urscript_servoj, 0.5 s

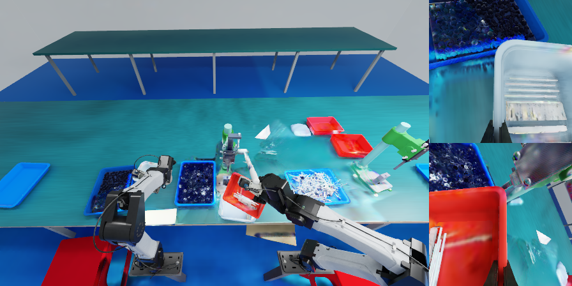R joints 50 58 46 -20 20 -37, 256 -94 234, 77 38 -51, 64 -41 65, 6. L joints -4 92 55 -35 -44 -78, 326 401 105, 26 67 -69, 96 -22 15, 6. Camera -107 59 876, 68 0 -74, -1 -100 -1
servoj([0.8757, 1.0199, 0.7989, -0.3514, 0.3484, -0.6416]) # right
rq_move(237) # right
servoj([-0.0718, 1.6078, 0.9522, -0.6138, -0.7609, -1.3650]) # left
rq_move(238) # left

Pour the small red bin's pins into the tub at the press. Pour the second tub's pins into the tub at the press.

servoj([0.9040, 1.1082, 0.6084, 0.1607, 0.2862, -1.3412]) # right
rq_move(255) # right
rq_move(255) # left
